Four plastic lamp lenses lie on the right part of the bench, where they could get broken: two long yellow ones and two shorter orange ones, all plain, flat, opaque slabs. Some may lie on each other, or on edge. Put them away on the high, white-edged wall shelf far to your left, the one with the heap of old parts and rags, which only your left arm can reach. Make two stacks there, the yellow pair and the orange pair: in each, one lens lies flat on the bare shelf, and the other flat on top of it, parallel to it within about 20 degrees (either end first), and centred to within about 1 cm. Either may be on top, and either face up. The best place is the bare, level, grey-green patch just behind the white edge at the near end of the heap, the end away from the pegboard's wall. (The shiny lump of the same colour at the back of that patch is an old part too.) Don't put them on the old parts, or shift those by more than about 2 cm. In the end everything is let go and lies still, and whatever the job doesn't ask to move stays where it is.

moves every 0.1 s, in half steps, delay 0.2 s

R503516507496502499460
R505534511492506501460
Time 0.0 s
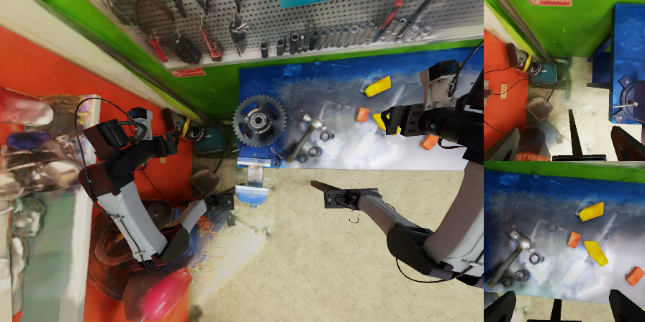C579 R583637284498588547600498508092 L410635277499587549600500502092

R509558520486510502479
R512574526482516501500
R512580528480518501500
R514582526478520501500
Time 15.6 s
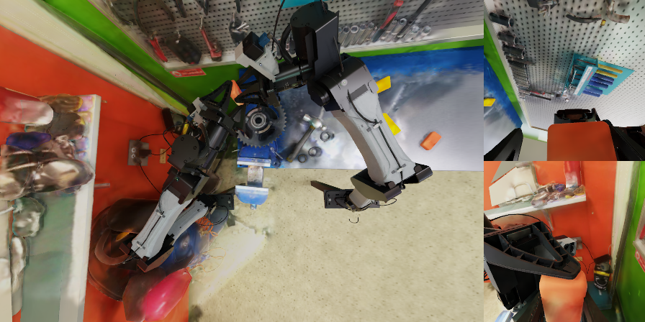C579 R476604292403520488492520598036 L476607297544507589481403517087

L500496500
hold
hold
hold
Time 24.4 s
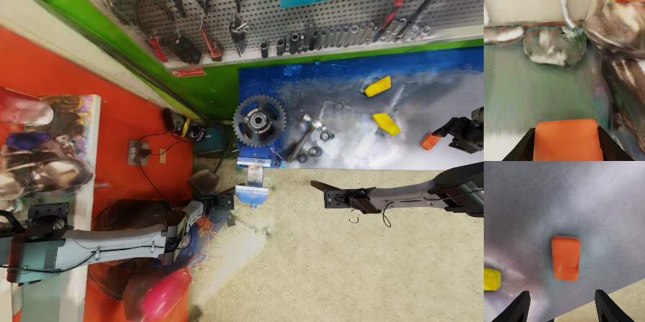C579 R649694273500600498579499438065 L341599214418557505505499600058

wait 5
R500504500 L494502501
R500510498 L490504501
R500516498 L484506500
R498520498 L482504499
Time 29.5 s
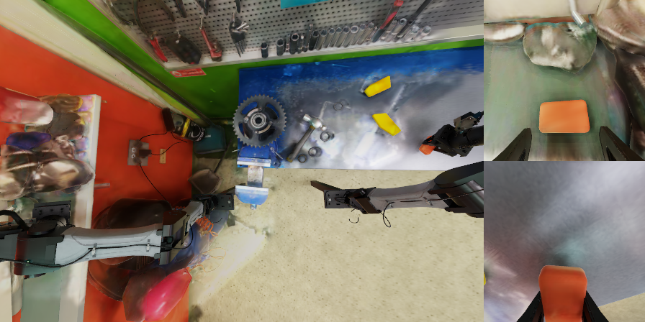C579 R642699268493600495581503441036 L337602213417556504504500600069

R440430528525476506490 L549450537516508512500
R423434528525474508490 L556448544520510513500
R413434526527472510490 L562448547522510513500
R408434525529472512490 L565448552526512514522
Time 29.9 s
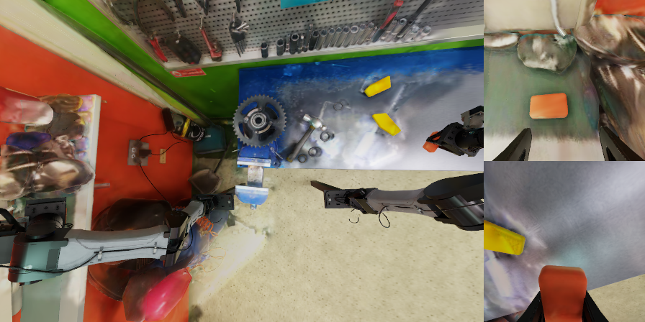C579 R636688270491599506585511449036 L342596218416553510508495600069

R408436525529472512490 L565454552529512512522
R406438525529472512490 L563460551531514508511
R404438523530472514490 L561466551531514506500
R402438521530472514490 L561470553534514505500
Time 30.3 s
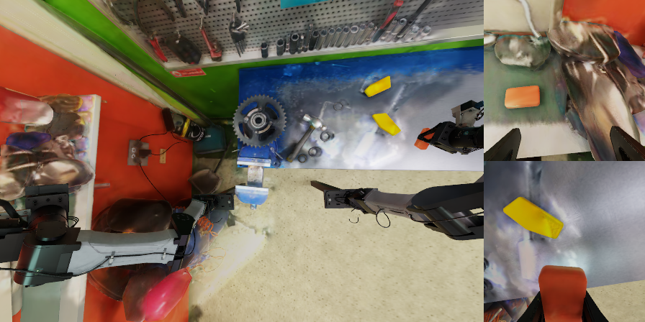C579 R623680272484598514590521462036 L351590227415548522517485597091

R404440521528472514490 L561474551534516503500
R402438521528470514490 L560478549535516499500
R402438521528470516490 L560482549535516497500
R403440517528472516490 L556484548533516495500
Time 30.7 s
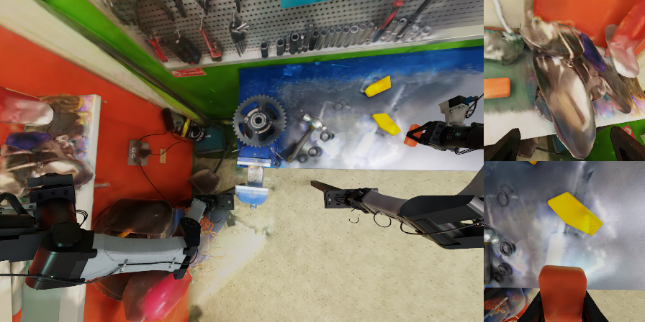C579 R611673274475594521592530476036 L360586236417542537527472592091

R405440517528474516490 L556488544533518493500
R403440515528474516490 L557488542535516493500
R401440512528474518490 L558490545536518489500
R400440510528474518490 L558492545536520487500
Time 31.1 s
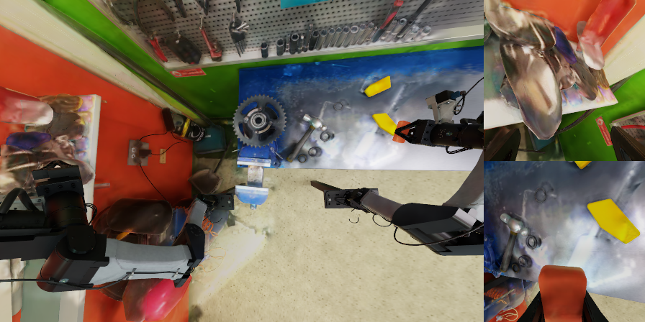C579 R600667276466591526592537491036 L368585243423538551535459584091

R400438510528474518490 L554496544536518485500
R398438508525472520490 L556502546534520485500
R398438506525474520490 L558506545535522483500
R402436506525474520490 L557506540533520480500
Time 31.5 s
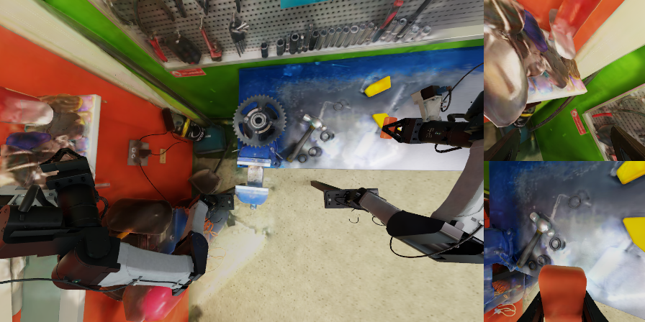C579 R585659278456584531590543510036 L378584253434531568544442569091

R402432504525476520490 L557508536531520478500
R404428507525476522490 L560508535531520478500
R404426509527478522490 L560510531530520476500
R404420509527478522490 L559516528528522474500
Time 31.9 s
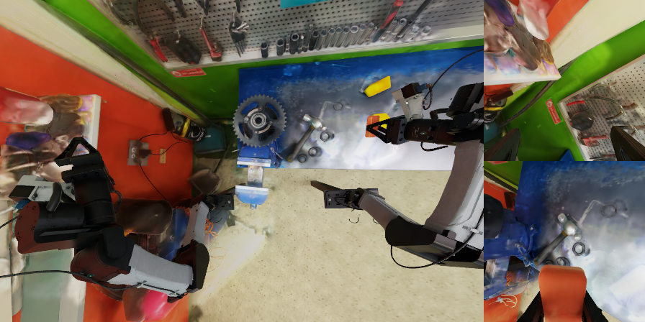C579 R571654279445578530583549526036 L388585260447523582548428551091

R404418505527478522490 L559514525528522474500
R405416503527478522490 L566514521526524471500
R405416501525478522490 L570514520524526471500
R406416497523478521490 L570516518523526469500
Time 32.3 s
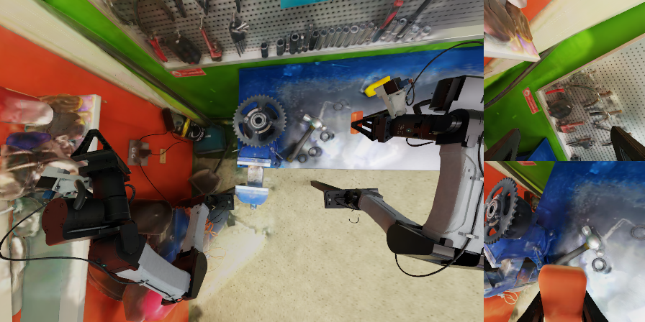C579 R558648281436571530575550542035 L397588266460516590545417534091

R408416495523476523490 L570516516521526469500
R408416493521476523490 L568516516519526468500
R408416491521476523490 L566514515515524468500
R408418491519476523490 L566512515513524467500
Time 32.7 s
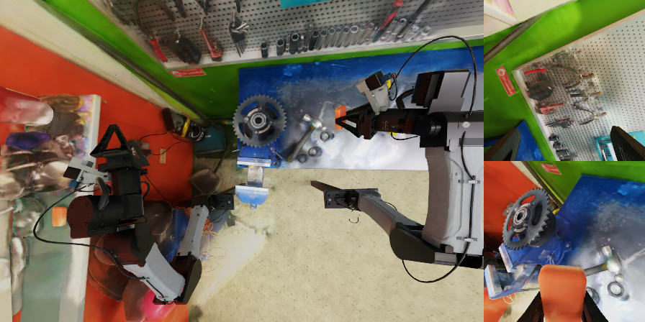C579 R545641283428563529566550557035 L409591270478510597537409518091

R410422491517476523490 L566508517510522469500
R410426491515474522490 L562508517508522469500
R410430491513474522490 L562506517506520471500
R410430491513472520490 L564508517502520470500
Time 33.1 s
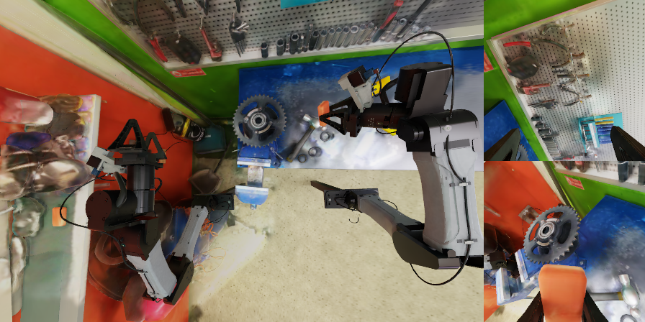C579 R531633285420553527554546571035 L420593274494506600525404507091

R413428490513472520490 L566508519500520472500
R413426490515472520490 L566510521498520471500
R413428488515472520490 L568510518498520471500
R415428486516472518490 L569510514498520473500
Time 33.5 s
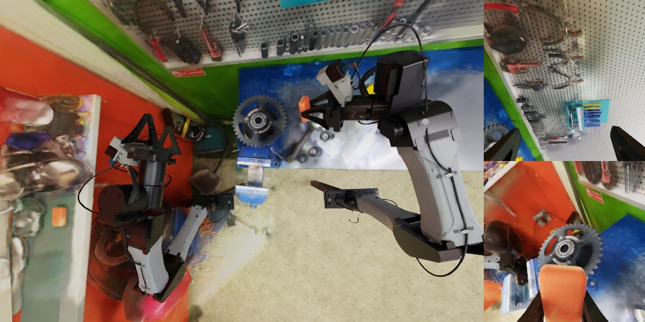C579 R518627287413545520540543581035 L431594278509504600513401503091

R415430486516472518490 L569510510496518473500
R415428486516470518490 L568510506495518475500
R415430484516470518490 L568510506495518475500
R415430484516470518490 L566510501493518475500
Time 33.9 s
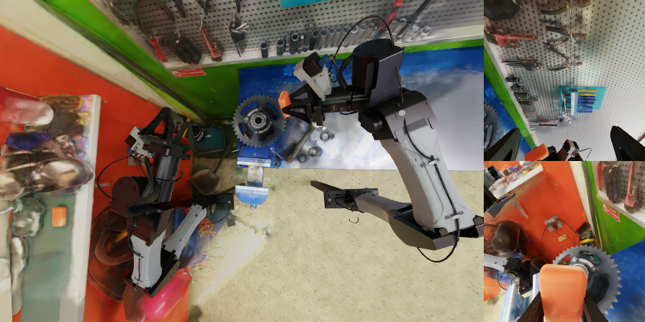C579 R504620288408537512526537589035 L443596281522504597501400504091

R418430482518470519490 L567510497493518475500
R426432481516472518490 L561510495493516477500
R445442478512476516490 L545508494495510481500
R455448477510480514490 L537506493494508485500
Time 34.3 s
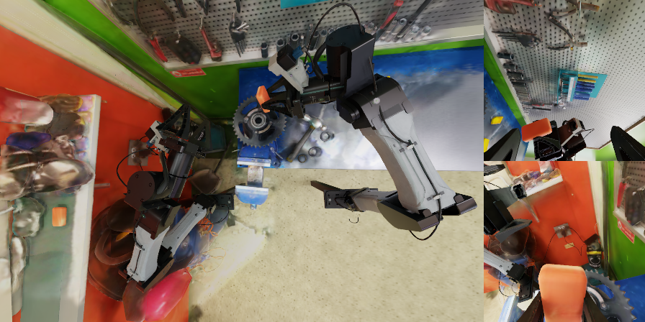C579 R493614290405531504514531594035 L454598282532504595492401507091

R459450478510480512490 L533506493496508487500
R461450476510482512490 L530500490498506488500
R465458475511482510490 L525500491498506488500
R471462476509484509490 L521504495497504490500
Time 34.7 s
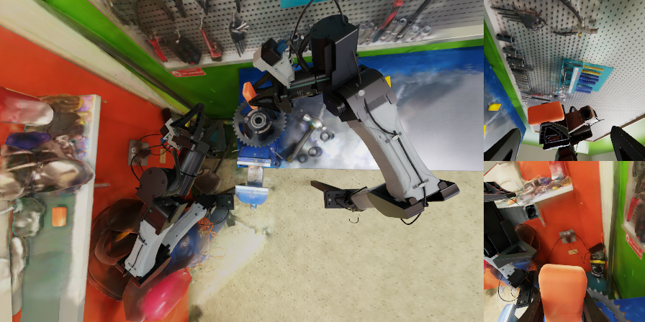C579 R484609291403525497504526596035 L462600282540506592486402512091

R475464476509486509490 L517504494497504492500
R477466475507486507490 L517504494497504492500
R477466475507486507490 L517502492499504492500
R475466474507486507490 L519502495499504492500
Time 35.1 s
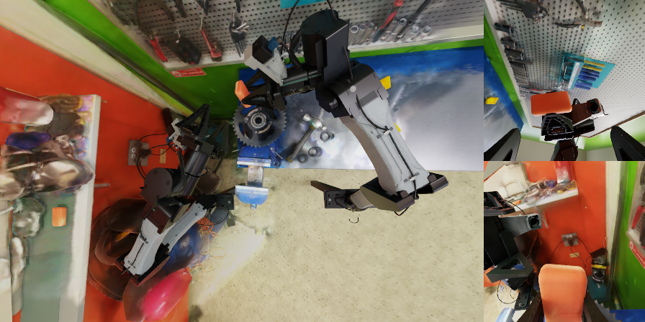C579 R480607291403523494500523597035 L465600282542505590483402514091

R479470475507488507490 L515502494499502494500
R486474474505488507490 L509502495
R489474474505490507490 L505500497
R491474475505490507490 L503500496
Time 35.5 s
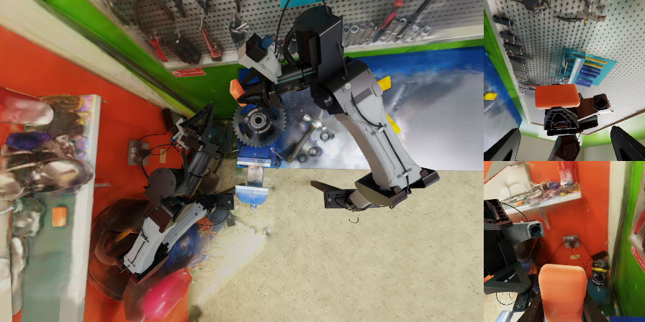C579 R478605292403522492497522598035 L468601281544505590481403515091

R493474475505492507490 L503500496
R493474475503492505490 L503500496
R493476475503492505490 L501498496
R495478479503492505490 L499496496
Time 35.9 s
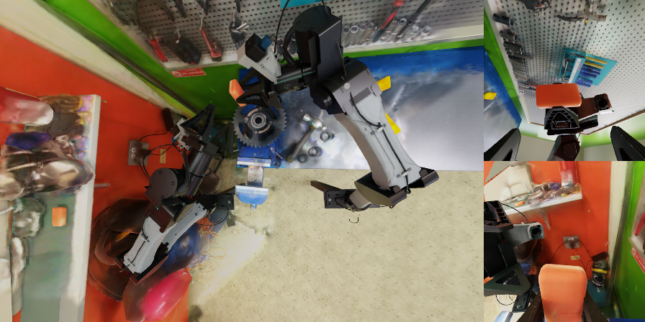C579 R478605291403522491496521598035 L468601281544505590481403515091

R496486485 L498496498
R499492494 L498496498
L498498498
L498498498
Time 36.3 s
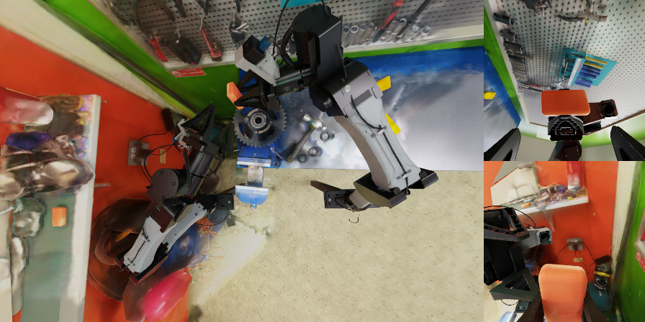C579 R477602289403520488492519598035 L468601281544505590480403515091

hold
R500504502
hold
hold
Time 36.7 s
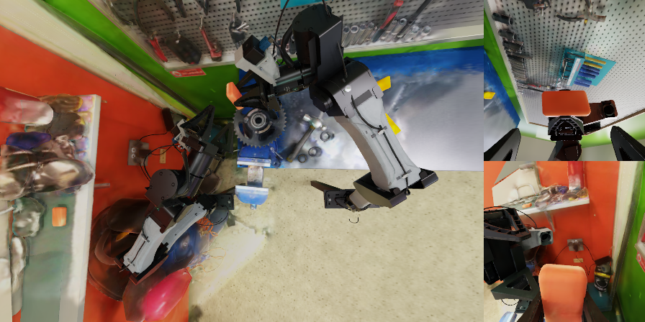C579 R477602288403520488492519598035 L468601281544504590479403515091

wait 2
L511502520
L519502537
L526508548
L522506544
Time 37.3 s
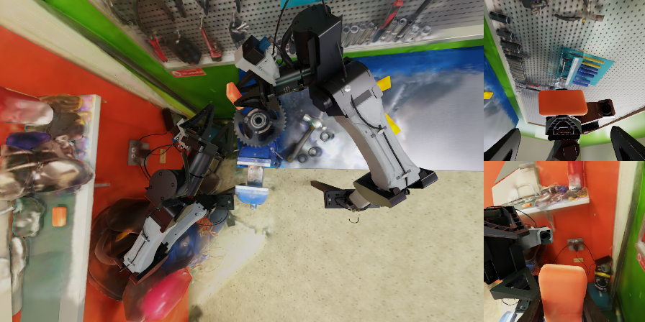C579 R477602288403520488492519598035 L469600282544503590479403513091

L513496534502500502500
L505478523
L505474521506500499500
L507476521
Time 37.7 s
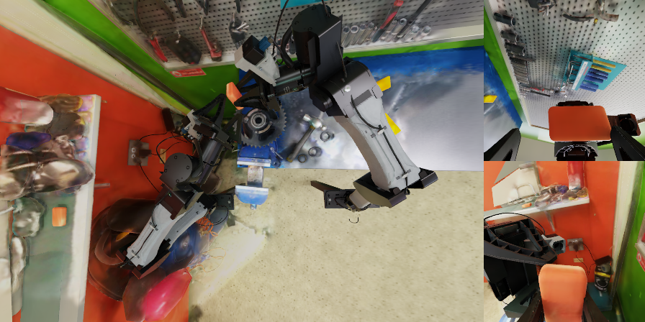C579 R477602288403520488492519598035 L473605288543506590481403516091

L507476521
L505478521
L505478521
L505478519
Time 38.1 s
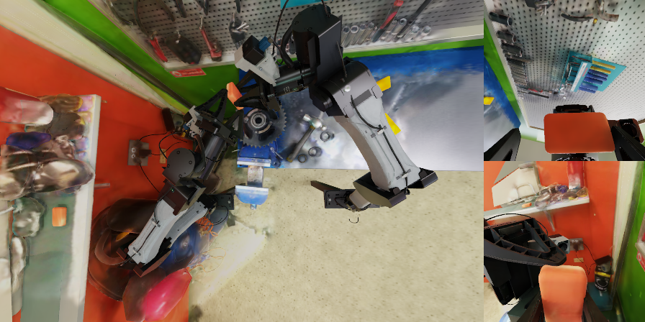C579 R477602288403520488492520598035 L474605291543506590480403516091

L504476513
L503476508
L501476506
L499476506
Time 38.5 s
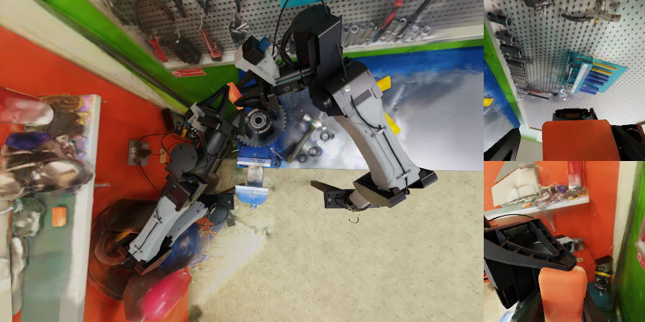C579 R477602288403520488492520598035 L475605293543506590480403516091

L499476506
L499476506
L499480504
L500488502
L500496500
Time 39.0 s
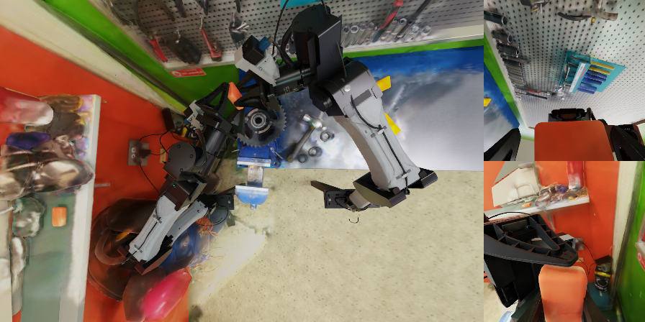C579 R477602288403520488492520598035 L475603294543505590480403515091

hold
hold
L498500500500500500463
L498500500500500500463
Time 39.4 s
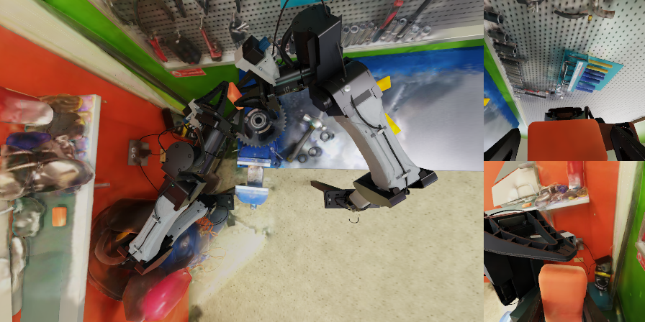C579 R477602288403520488492520598035 L475602294544504590480403514091

L500500500500500500483
L498498500500500498486
L498500500500500500486
L500498500500500498486
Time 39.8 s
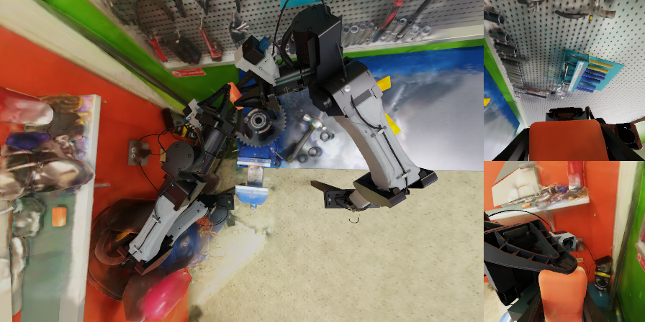C579 R477602288403520488492519598035 L475602294544504590481403514070

R500500500500502500519 L500500500
R500500500500502500519
R500502500498502500513
hold
R500504498
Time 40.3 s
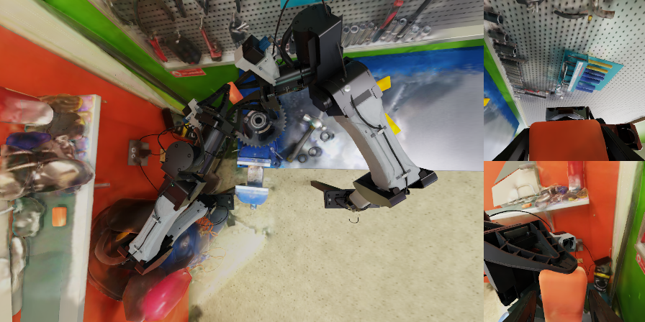C579 R476602289403519488492518598052 L475602294544504590480403514070

hold
R518498499498502498500 L484502498500498502490
R536496501 L466502495499496504490
R562502503501504494500 L441500490501492506490
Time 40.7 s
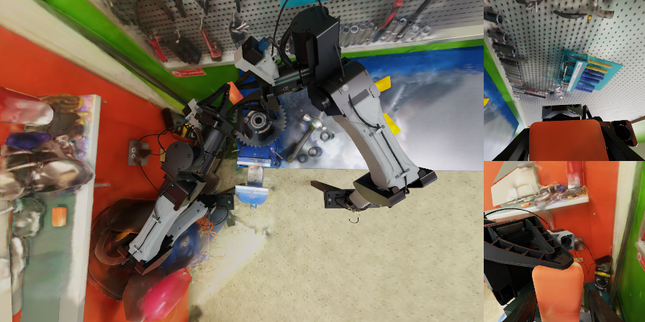C579 R476603289403520488492520598052 L475602294544503590480403513070

R584502504503506494500 L426500481503490510490
R596500506507506495500 L420506477504490515490
R595506501509506495500 L422512479503488519490
R587516498509506493500 L426514481501484522490
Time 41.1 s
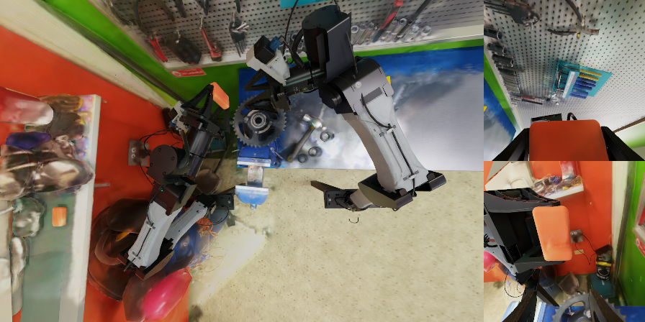C579 R482607290404525490496526596052 L466599293539502592480403511070

R583524498507506491500 L428514482501484524490
R579530499508508489500 L426510481500480526490
R578534503508508489500 L424506477502478529490
R576538503508510487500 L424502477502478529490
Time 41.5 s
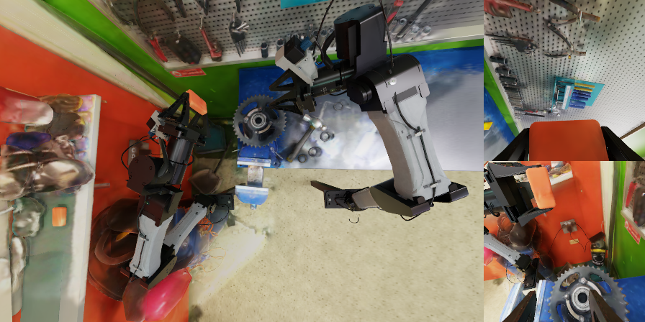C579 R499612290406533495506529595052 L450598289528503596487401507070

R578540505508512485525 L421498473502474531490
R578542505508512483525 L422494469502474531490
R572540506508512485512 L426486467504474529490
R572542506508512485500 L423480461504472529490
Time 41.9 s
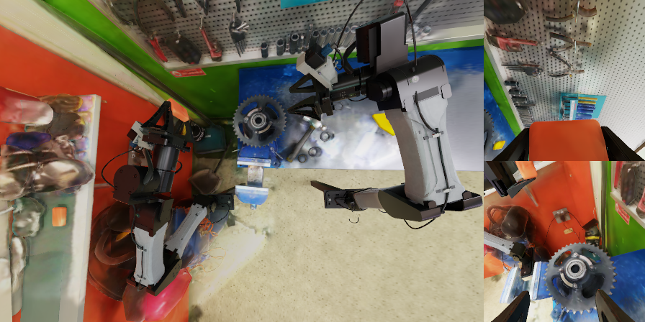C579 R511620290409541500515531594071 L438598285516506599499400506070

R574546504504512482500 L421478457502470531490
R576546503505512480500 L420476454501468533490
R576546505505512480500 L420476454499468534490
R578548505505512480500 L417476456495466536490
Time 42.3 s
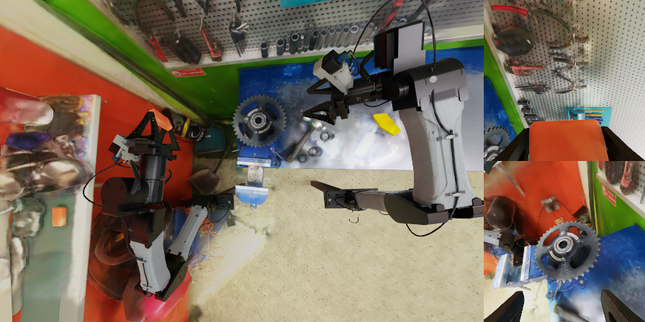C579 R522628291414550506525531592076 L426597279502507600511401507070

R578548503505512480500 L417476458491464537490
R578550503503512480500 L417474462486464538490
R577548501503512480500 L416472466483464538490
R577548501501512480500 L415474470479464537490
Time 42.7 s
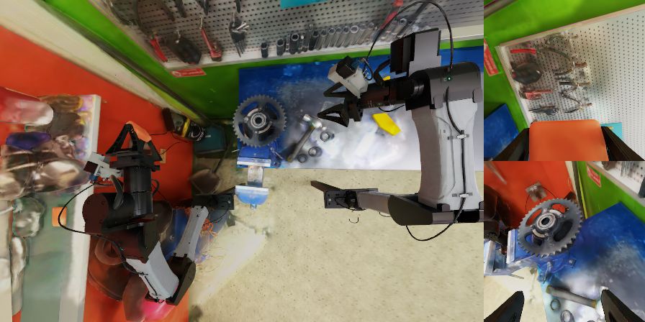C579 R534637292420559512535530589076 L413592271483508598524404512070

R577550501501512480500 L417480474473466537490
R579550501499512480500 L420482468469466534490
R579550501499512480500 L422480465469468534490
R579550501499512478500 L425480457469468532490
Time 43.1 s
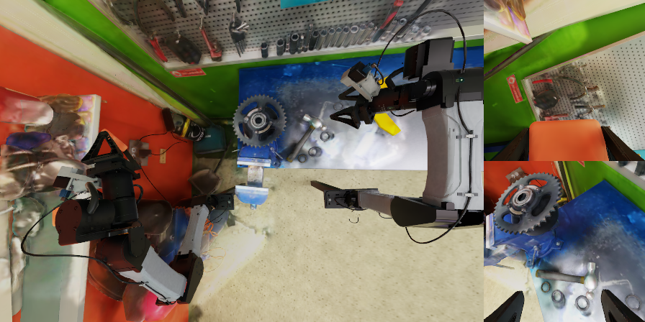C579 R545644292427566516544528585076 L402588266465513593534410526070

R577550499499512478500 L426482451465468531490
R579550499499512478500 L429484447464468529490
R579550501501512478500 L429486444462468527490
R579550501499512478500 L432492440458468524490
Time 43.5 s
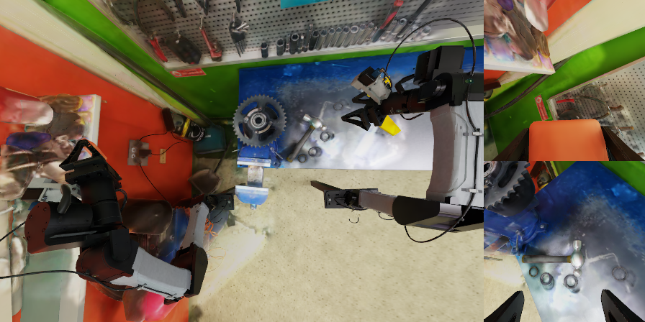C579 R558655293437575519555525580076 L388585258445523580539422549070

R579550499499512480500 L434496438456470522490
R579550501497512479500 L432502438455470520490
R579552499497512479500 L432508440453472518490
R579554501495512479500 L431516442454474514490
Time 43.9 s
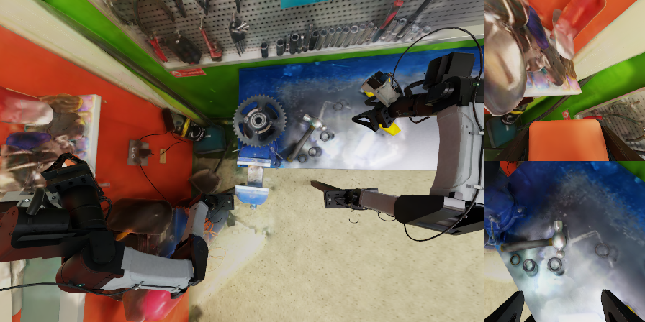C579 R570663293448582523564520574076 L378583249429531564535437569070

R581560499493514479500 L433522442452474509490
R581562499491514479500 L436526440453476505490
R579568497489514480500 L438526439455478504490
R579570497486514482500 L441526433456478500490
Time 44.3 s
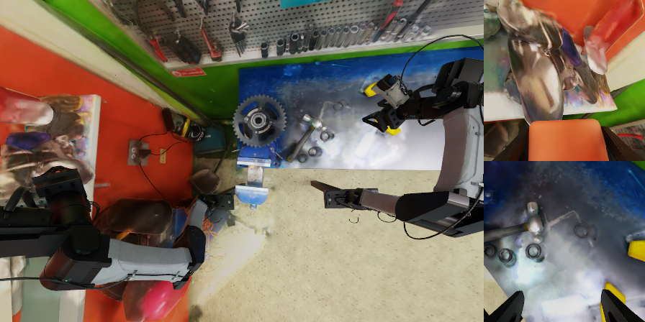C579 R582670294459587527572512569076 L367586241419539544526455586070

R579570495486514482500 L445528434456480498490
R581570495488514482500 L451524430458482496490
R574564494488512482500 L461522432462484497490
R556552492488508486500 L473516448470488498490
